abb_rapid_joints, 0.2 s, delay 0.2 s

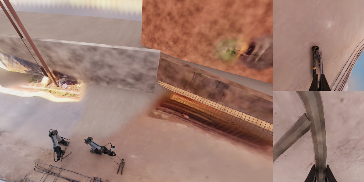R joints 38 85 48 -57 0 30, 170 -180 61, -5 -5 -100, 14 -99 4, 16. L joints 79 74 42 -10 -15 -89, 22 673 146, -13 75 -65, 15 67 73, 7. Camera 646 1150 2292, -68 -16 -71, -22 98 0
T_ROB_R: MoveAbsJ [37.6,85.3,48.1,-56.5,0.4,29.7], vmax, fine, tool0;
T_ROB_R: g_MoveTo 15.9;
T_ROB_L: MoveAbsJ [79.4,73.9,41.6,-10.2,-15.4,-88.5], vmax, fine, tool0;
T_ROB_L: g_MoveTo 7.3;

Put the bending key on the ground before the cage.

T_ROB_R: MoveAbsJ [39.2,87.6,42.3,-45.3,0.2,29.7], vmax, fine, tool0;
T_ROB_R: g_MoveTo 0.0;
T_ROB_L: MoveAbsJ [79.2,73.8,41.5,-9.4,-16.3,-89.2], vmax, fine, tool0;
T_ROB_L: g_MoveTo 0.0;
